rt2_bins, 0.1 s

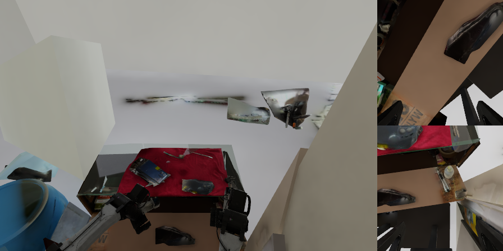R 279 -271 320, 49 1 -87, 3 -100 0, 95. L 280 114 195, 26 -10 -96, -73 -67 -13, 95. Camera -128 -174 1103, 78 12 -61, 15 -99 0

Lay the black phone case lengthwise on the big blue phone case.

0 128 128 128 128 128 128 0 128 122 123 130 130 119 0
